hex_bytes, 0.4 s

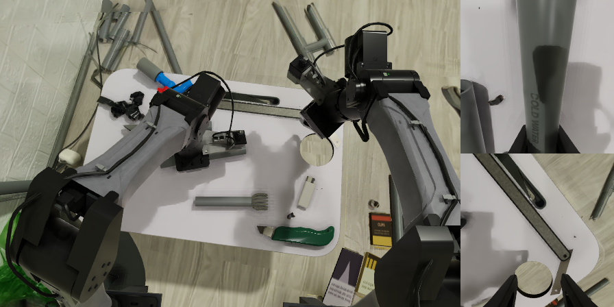R 173 661 257, -23 94 23, 73 1 69, 48. L -80 739 183, -1 100 -3, 19 -3 -98, 27. Camera 759, 0 97 25, 100 0 0

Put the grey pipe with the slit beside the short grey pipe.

80080080080080080077E4338B464F80F7F27AEFFF
